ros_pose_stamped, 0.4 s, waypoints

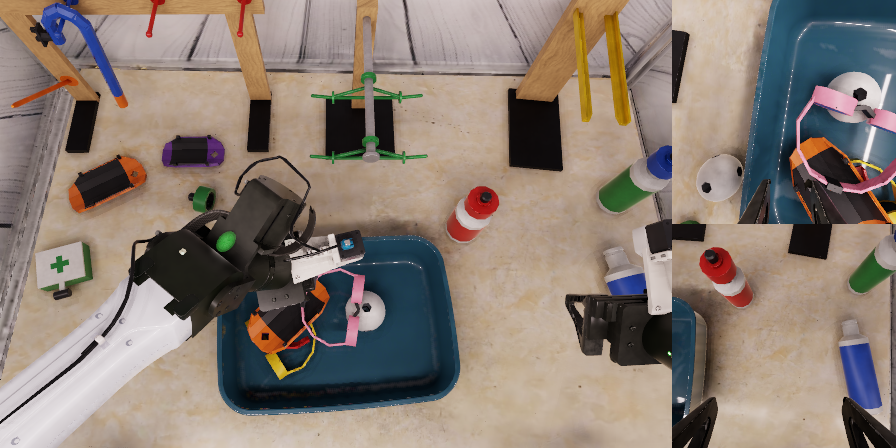R 255 -332 218, 53 6 -85, 7 -100 -2, 93. L 311 40 137, 24 -40 -89, -96 -24 -15, 31. Camera 154 -4 754, 34 1 -94, 2 -100 0
right_pose: {position: {x: 0.2554, y: -0.3324, z: 0.2183}, orientation: {x: -0.961, y: -0.032, z: -0.275, w: 0.021}}
right_gripper: {position: 0.0932}
left_pose: {position: {x: 0.3113, y: 0.0404, z: 0.1368}, orientation: {x: 0.754, y: -0.612, z: 0.223, w: 0.083}}
left_gripper: {position: 0.0312}

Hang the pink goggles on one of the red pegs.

right_pose: {position: {x: 0.2554, y: -0.3323, z: 0.2185}, orientation: {x: -0.961, y: -0.032, z: -0.275, w: 0.021}}
left_pose: {position: {x: 0.3049, y: 0.0408, z: 0.1363}, orientation: {x: 0.755, y: -0.615, z: 0.211, w: 0.089}}
left_gripper: {position: 0.0307}
